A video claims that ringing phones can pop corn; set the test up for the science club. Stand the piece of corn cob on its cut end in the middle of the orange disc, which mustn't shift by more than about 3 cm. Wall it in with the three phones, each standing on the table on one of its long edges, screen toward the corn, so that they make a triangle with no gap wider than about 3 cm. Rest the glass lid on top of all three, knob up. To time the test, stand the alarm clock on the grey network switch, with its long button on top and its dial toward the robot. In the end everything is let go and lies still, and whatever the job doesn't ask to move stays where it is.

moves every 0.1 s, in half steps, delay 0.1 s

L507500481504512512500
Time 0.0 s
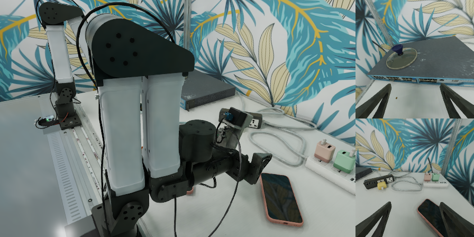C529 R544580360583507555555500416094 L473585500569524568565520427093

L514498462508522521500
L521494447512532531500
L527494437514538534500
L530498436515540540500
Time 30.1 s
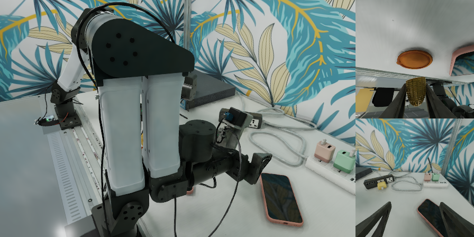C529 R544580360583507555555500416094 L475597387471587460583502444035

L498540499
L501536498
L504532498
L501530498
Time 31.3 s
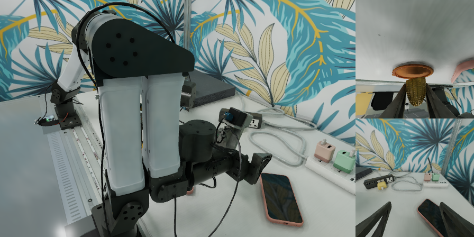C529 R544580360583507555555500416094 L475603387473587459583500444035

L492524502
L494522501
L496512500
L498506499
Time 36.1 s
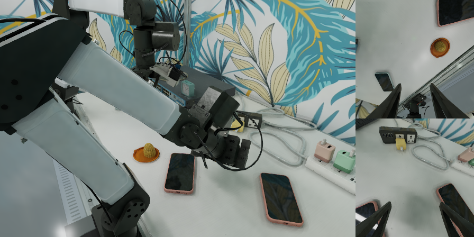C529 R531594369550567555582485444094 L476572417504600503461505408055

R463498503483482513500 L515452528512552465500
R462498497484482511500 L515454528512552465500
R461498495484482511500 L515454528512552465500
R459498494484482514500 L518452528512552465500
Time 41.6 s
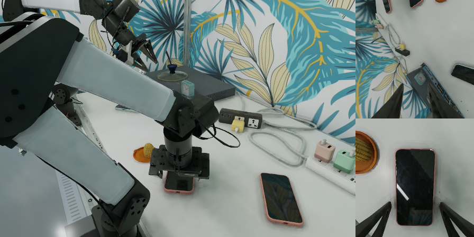C529 R500606361505593535599500488094 L478555440567573490430567524046

R492518490
R493514493
R498508496
hold
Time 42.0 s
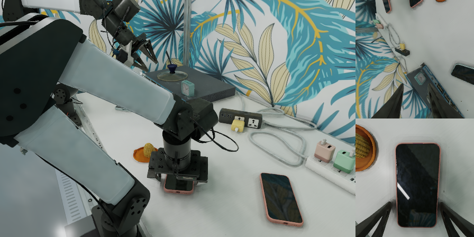C529 R499608359503594534599501488094 L478555440567573491430567524046

hold
hold
hold
R501500498498500499460
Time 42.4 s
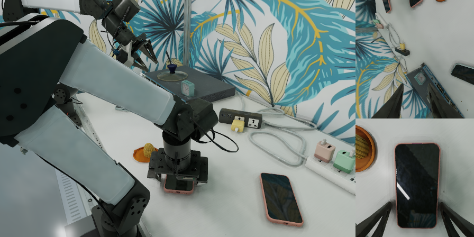C529 R499608360504594534599501487094 L478555440567573491430567524046

R501500498498500499460
R498500499498500499460
R498500499500500500460
R498500499500500500460
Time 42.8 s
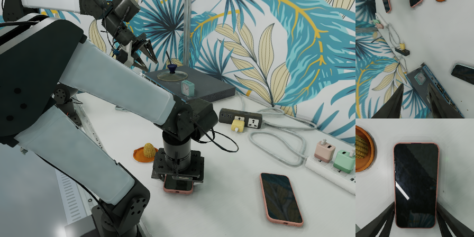C529 R499608360504594534599500487074 L478556440567573491430567524046

hold
R498472499
R498442499
R497414524506496506490
R501396552510494511490
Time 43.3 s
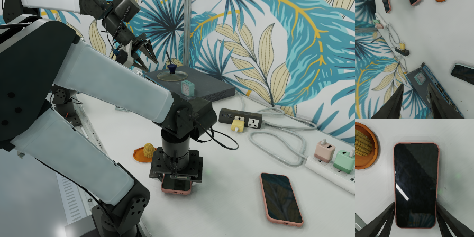C529 R498606358502595532599502487074 L478556440567573491430567524046

R498412579516492519490
R488436589518490528490
R479454591519490533490
R480454598524490534490
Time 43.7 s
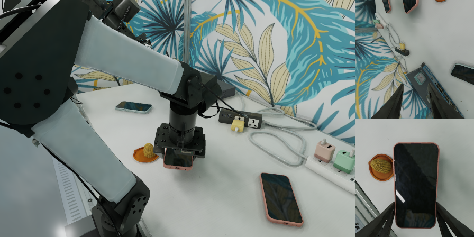C529 R498596369491593535599513493074 L478556440567573491430567524046

R484446605528490531490
R488442610530490531490
R489440613532490532490
R488440615532490532490
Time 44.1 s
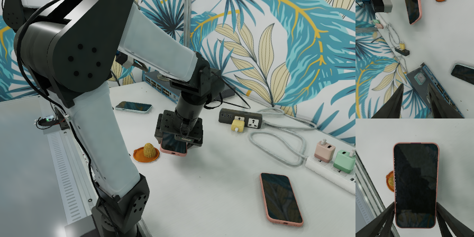C529 R495592382475588540596528498074 L478556440567573491430567524046

R486440614532490532490
R486438614531490533490
R485436613533488534490
R486436611533488534490
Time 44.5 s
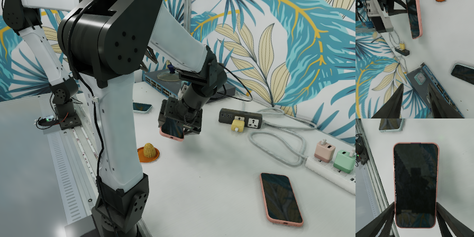C529 R494588397460580545591542505074 L478556440567573491430567524046

R482434609533488534490
R482434606532488536490
R482434602530488535490
R485442578527490528490
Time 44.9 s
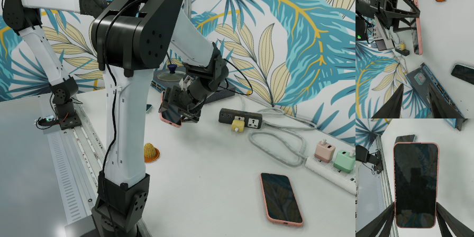C529 R493584412447569550583554513074 L478556440567573491430567524046

R486444564524492526490
R486446557523492524490
R489448556521492523490
R489450552522492521490
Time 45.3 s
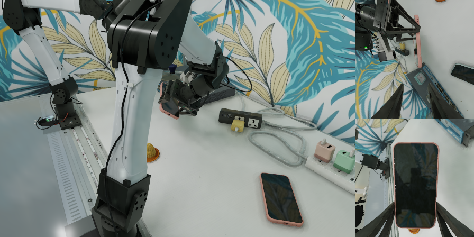C529 R492581419441562552578560518074 L478556440567573491430567524046

R490454543519492519490
R490456539517494518490
R492456535518494516490
R492456532518494516490
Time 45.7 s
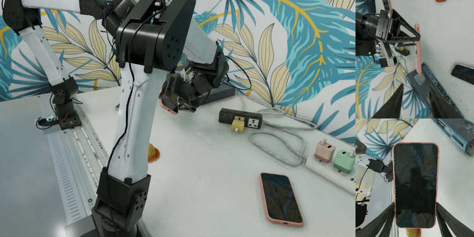C529 R491580423437558552575563521074 L478556440567573491430567524046

R493456534518494516490
R493458534517494515490
R493460526516494512490
R492462521514496511490
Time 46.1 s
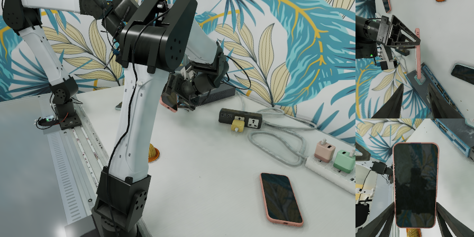C529 R491579426435555553573565523074 L478556440567573491430567524046

R494462517515496509490
R495464516514496508490
R496464514514496508490
R496464514514496508490
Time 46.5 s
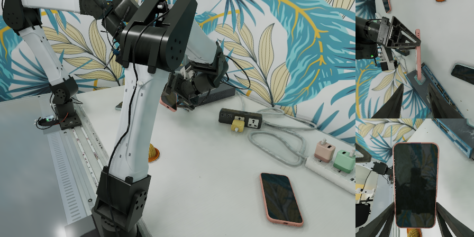C529 R490578426434554553572565523074 L478556440567573491430567524046

R497468512514496508490
R498478508510498506490
R498490503504498505490
hold
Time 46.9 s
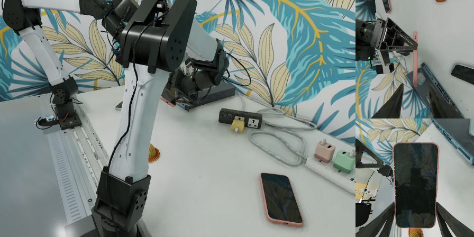C529 R490574428432549554569567527074 L478556440567573491430567524046

hold
hold
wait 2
L519522500499500502500
L534538498
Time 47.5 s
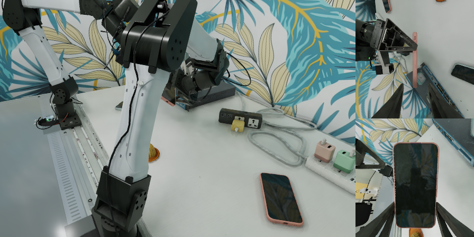C529 R490574428431548554569567528074 L478556440567574491430567524046

L544550497498500503500
L538544495
L533536497
L529528495
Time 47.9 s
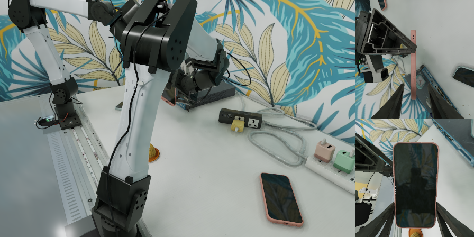C529 R490574428431548554569567528074 L483562440565575492428565523046

L528530493
L525530494
L518524494
L516520493
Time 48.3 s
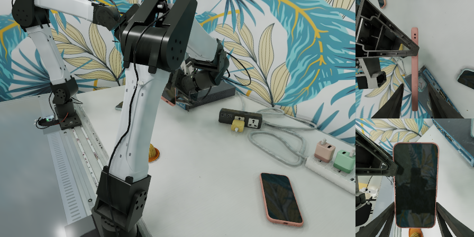C529 R490574428431548554569567528074 L486564440566575492428566523046

L514522492
L514526492
L514530492
L513526494
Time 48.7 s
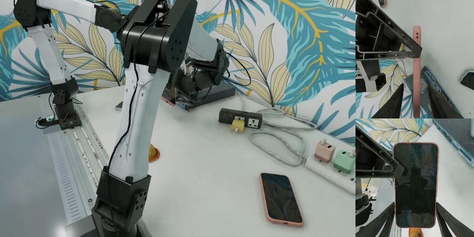C529 R490574428431548554569567528074 L488566440566575492429566523046

L509522494499502502460
L506516494497502501460
L504514493497502501476
L504512493497500501489
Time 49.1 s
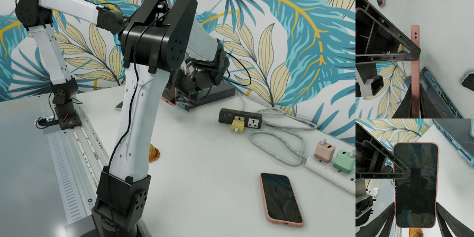C529 R490574428431548554569567528074 L489567440566575492428566523012

L504512493497502501489
L503512495497500501489
L503510495
L500508496
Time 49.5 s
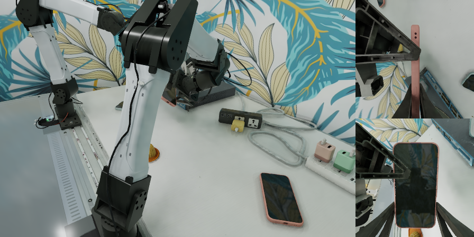C529 R490575428432549554569567528074 L489568439566574491429566523012

R496498502 L499508497
R496496502 L499506497
R496496502 L499506497
R496496502 L499506497
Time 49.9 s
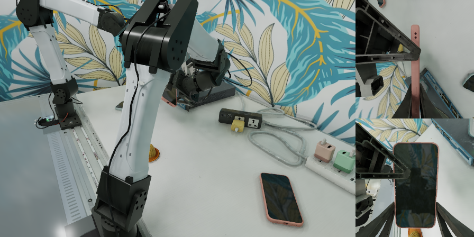C529 R490575428432549554569567527074 L489568439566574491429566523012

R496496502 L498504499
R496496502 L498504499
R496496502 L499504502
R496496502 L499504502
R496496502 L497504501
R496494502
R496496502 L497504501
R496496502
R496496502
R496496502
R496496502503500499520
R496496502503500499520
R496496502503500499518
R509500494 L502482501503504495490
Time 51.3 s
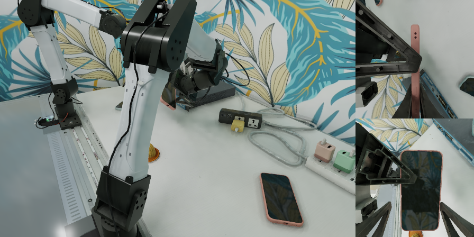C529 R489575429431549554569567527093 L489571439564576491426564520012

R510498492 L504480500504506493490
R508498491 L504480500504506493490
R528482482 L504482500504506493490
R544468471 L503482499504504493490
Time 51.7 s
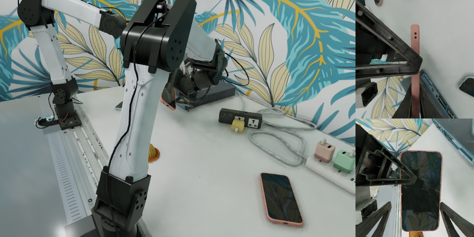C529 R489575429431548554569566528094 L489571439564576491426564521012

R563460454499502497500 L503482499503504495490
R569470442493502493500 L504482500501502494490
R543496442486500496500 L504480500500500493490
R532520433478502494500 L499480483494492499490
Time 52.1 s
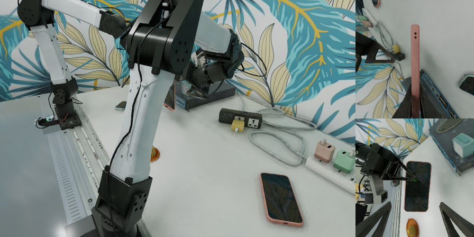C529 R501565424435546560572562531094 L488571439563577491426564523012

R531540423474504489500 L490484466488484504490
R538548411472506485500 L483490452483478508490
R532548421473506486500 L486494466485480509490
R535552421472506485500 L483498471484474511490
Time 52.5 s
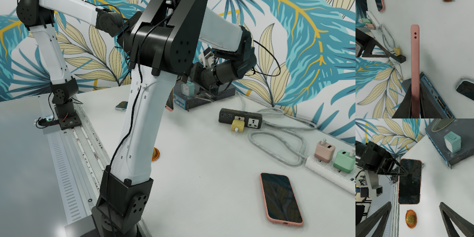C529 R507566416439551561576560526094 L486570432562578489424563518012

R535558416470506484500 L483496471483472513490
R542562406468508480500 L479498461482468515490
R533554419470506484500 L485500467485476512490
R534552418470506484500 L484506469486472515490
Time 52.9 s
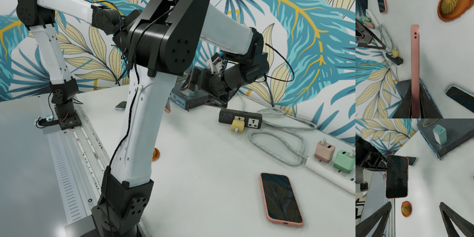C529 R514570407447558561582554520094 L483568426559580489420560506012

R534554415470506484500 L482510468485470517490
R537560403467506485500 L479512459483468520490
R528552416470506488500 L484516469487474518490
R531552416470506488500 L485518472486472519490
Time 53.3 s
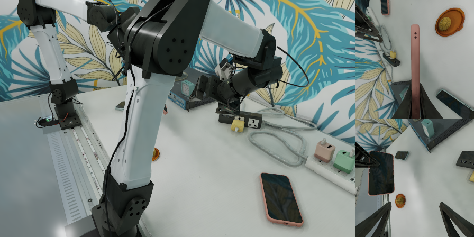C529 R521573398455565561587547513094 L480567419555582488417555494012

R530554410468506487500 L481518470486470519490
R535556402466506486500 L480518457485470521490
R526550415469504490500 L484516464487476518490
R526550415470504488500 L485516467487474518490
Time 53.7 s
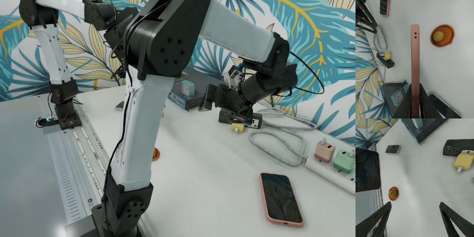C529 R527576389464572560591540506094 L477568413551585486414548482012

R527552411470504488500 L482518468487472520490
R533554401468506487500 L480518457485470521490
R528546416471506489500 L483518463488476519490
R528548416471504489500 L482518465488474519490
